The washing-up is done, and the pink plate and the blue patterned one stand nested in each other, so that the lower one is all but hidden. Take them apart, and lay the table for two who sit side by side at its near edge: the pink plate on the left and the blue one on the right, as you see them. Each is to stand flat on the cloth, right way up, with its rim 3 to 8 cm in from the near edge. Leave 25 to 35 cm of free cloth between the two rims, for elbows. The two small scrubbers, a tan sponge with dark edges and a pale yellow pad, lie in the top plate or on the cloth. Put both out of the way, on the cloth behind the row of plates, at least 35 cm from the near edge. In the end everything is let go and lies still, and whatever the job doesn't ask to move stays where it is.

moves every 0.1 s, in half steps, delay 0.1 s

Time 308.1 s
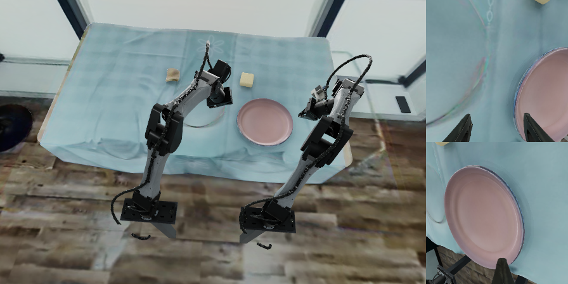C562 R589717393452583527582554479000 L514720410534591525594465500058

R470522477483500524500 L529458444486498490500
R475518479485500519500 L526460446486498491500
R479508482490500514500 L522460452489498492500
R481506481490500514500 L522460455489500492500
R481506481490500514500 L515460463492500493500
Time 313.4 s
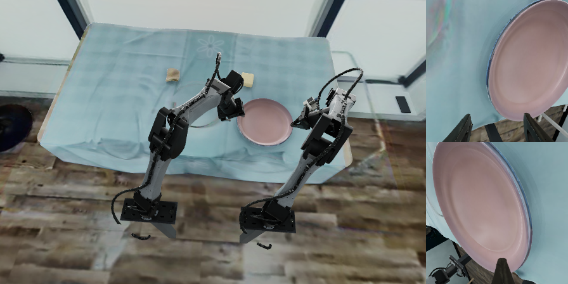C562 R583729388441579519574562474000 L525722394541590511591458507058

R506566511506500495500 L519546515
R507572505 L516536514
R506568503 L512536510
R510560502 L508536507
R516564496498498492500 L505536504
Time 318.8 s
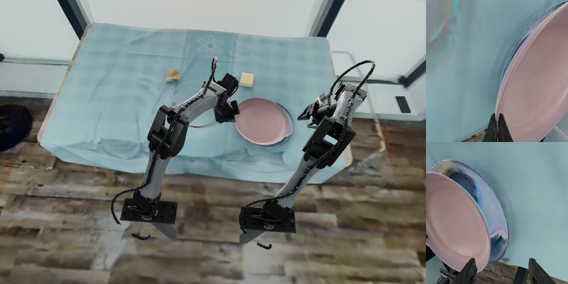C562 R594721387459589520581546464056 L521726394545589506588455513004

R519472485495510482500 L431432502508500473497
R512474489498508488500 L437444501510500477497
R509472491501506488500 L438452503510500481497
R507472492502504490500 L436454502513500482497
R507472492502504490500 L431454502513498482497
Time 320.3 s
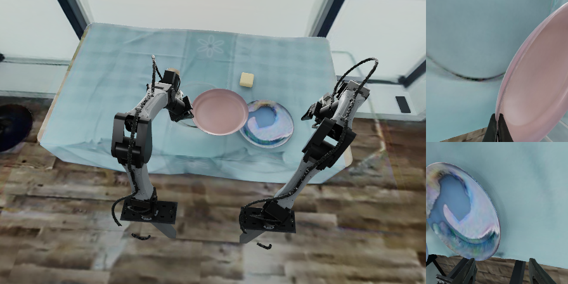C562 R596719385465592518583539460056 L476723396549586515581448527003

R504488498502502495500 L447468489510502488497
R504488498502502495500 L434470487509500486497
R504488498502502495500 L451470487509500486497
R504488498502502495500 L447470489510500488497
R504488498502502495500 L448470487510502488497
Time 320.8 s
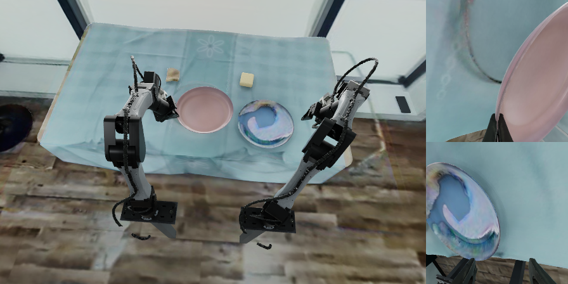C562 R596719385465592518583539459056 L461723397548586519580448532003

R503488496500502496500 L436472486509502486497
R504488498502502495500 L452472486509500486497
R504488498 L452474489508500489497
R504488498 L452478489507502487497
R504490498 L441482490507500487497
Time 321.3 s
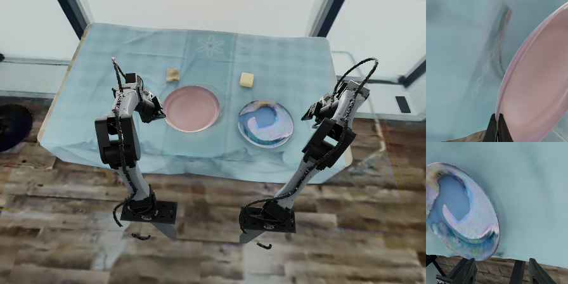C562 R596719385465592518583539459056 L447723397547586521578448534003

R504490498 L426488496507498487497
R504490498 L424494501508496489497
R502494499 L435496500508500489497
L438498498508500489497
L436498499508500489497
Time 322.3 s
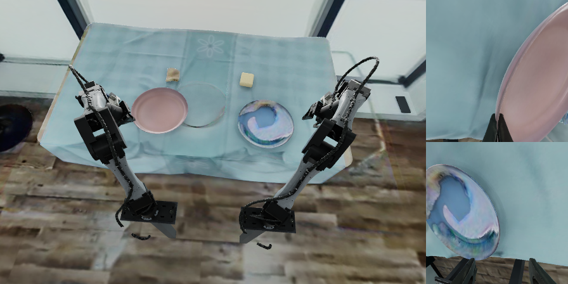C562 R597717385468593519583538459056 L412730397543586526575449543003

L456504498506498490497
L466504500506498490497
L477502499504500491497
L484502499504500491497
L491500500505500493497
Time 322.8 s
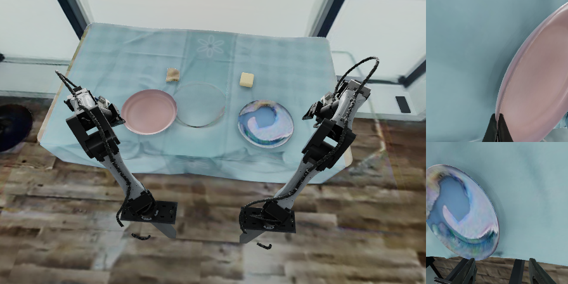C562 R597717385468593519583537459056 L401734397542586528573449545003

L493502499503500494497
L493500499503500494497
L491502500503500494497
L493498499504500495497
L497498499504500495497
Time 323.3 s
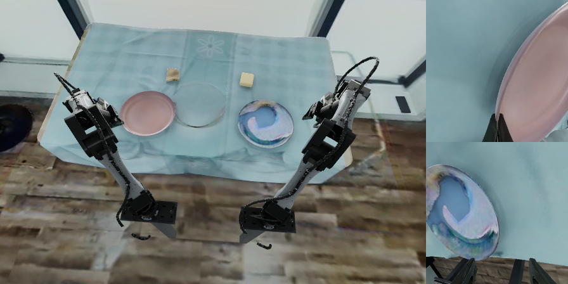C562 R597717385468593519583537459056 L399737397542586527573450546003

L500500500504500495497
L502502499504500495497
L504500498503500494497
L504500495503500494497
L506498495502500495497
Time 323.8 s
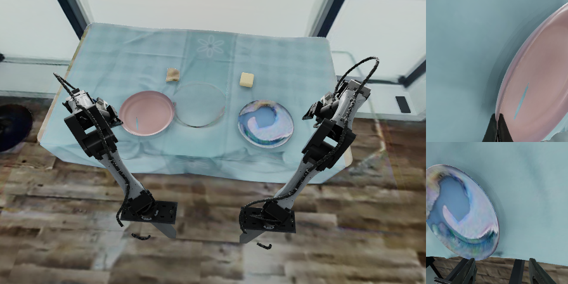C562 R597717385468593519583537459056 L398738398541587528574450545003

L506498495502500495497
L508498494501500493497
L508498494501500493497
L508498494501500493497
L508498494501500493497
L508498494501500493497
L508498494501500493497
L508498494502500495497
L508498494501500493497
L509496495502500495497
L508494498
L508494498
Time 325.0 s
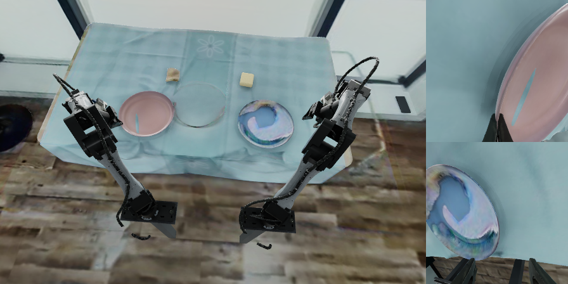C562 R597717385468593519583537459056 L398739397542586528573450545003

L508494498
L508494498
L508494498
L508494498
L506494499
L504494500
L503494501
L503494501
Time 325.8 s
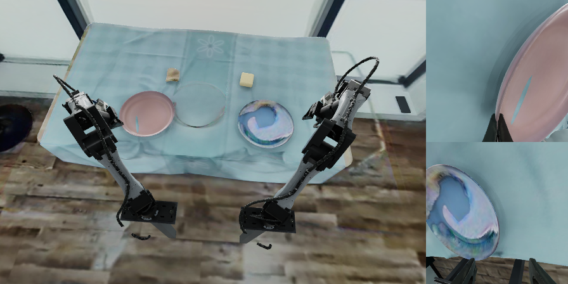C562 R597717385468593519583537459056 L398739397543585529573448545003

L503494501
L503494501
L503494501502500499539
L503494501502500499539
L499496498498500501527
L495500496
L493502495497500506500
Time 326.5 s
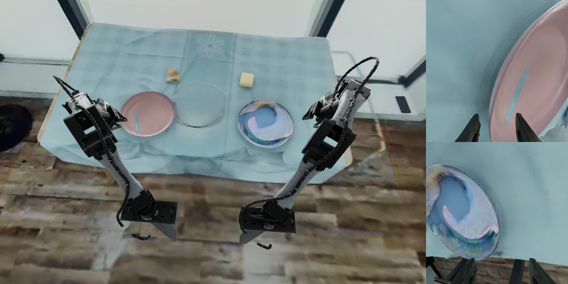C562 R597717385468593519583537459056 L400738397546583530570445544041

L489502497497500508500
L489502497497500508500
L487500496496500509500
L484498495496500509500
L478484493496500509500
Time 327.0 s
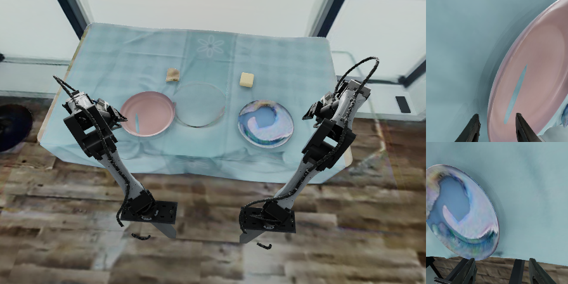C562 R597717385468593519583537459056 L400738397547583530570444544041

L473468492497500511500
L465436489498500510507
L461410486499500512507
L451394476499502512512
L445388463498502510508
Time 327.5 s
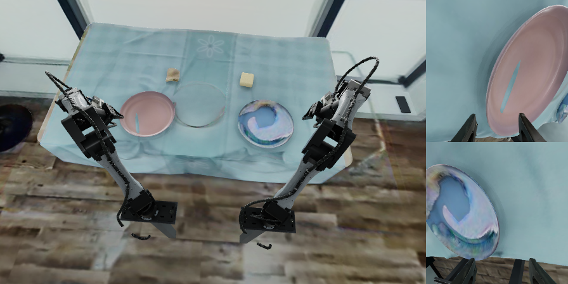C562 R597717385468593519583537459056 L397729397547583531569444545049

L448410457496502509500
L457436452492504506500
L480470461489504506500
L493488474489506506500
L496502484489504506500
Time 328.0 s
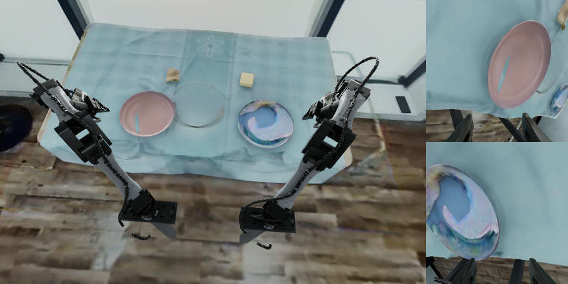C562 R597717385468593519583537459056 L389714392546583533570444544055

L492504489493504508500
L489504492494504510500
L487504493494504510500
L487504493494502510500
L488504495494502510500
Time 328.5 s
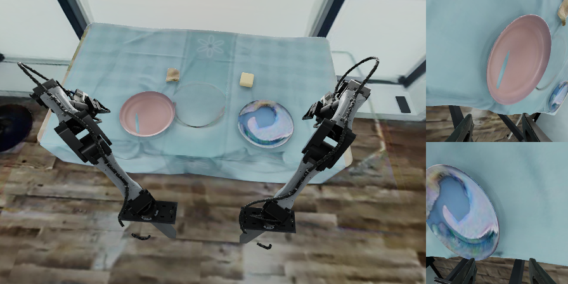C562 R597717385468593519583537459056 L389714391547582531569443545055

L487504496494502510500
L487504496494502510500
L487504496494502510500
L487504496494502510500
L487506496495502512500
L487506496494502510500
L488508495494502510500
L488508495496502509500
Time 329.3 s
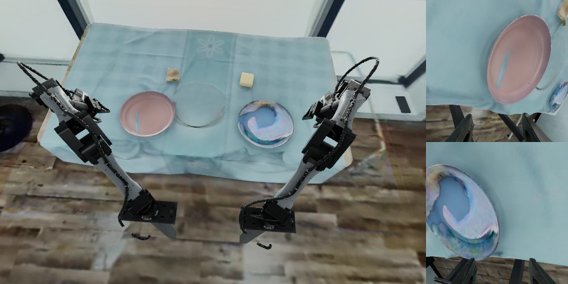C562 R597717385468593519583537459056 L389713391547583531570444544055

L488508495496502509500
L488508495496502509500
L488508495496502509500
L488508495496502509500
L491508496495502507500
L492506497497502506500
L494504501
L496502502
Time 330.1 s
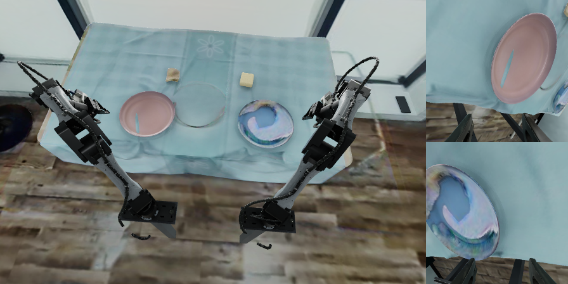C562 R597717385468593519583537459056 L388714390544585529572447545055

L497500504
L497500504
L497500504
L497500504
L497500504
L496502502
hold
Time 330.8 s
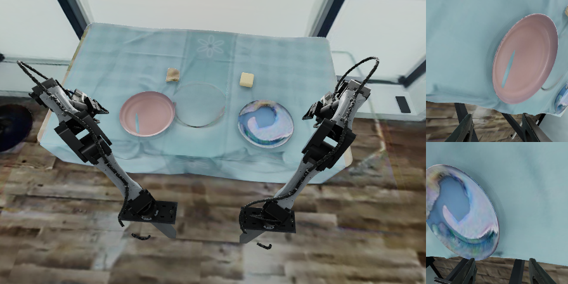C562 R597717385468593519583537459056 L388714390544585529572448545055

hold
hold
hold
hold
hold
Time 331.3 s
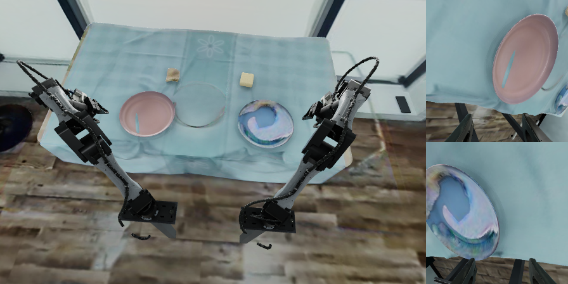C562 R597717385468593519583537459056 L388714390543585529573448545055

done
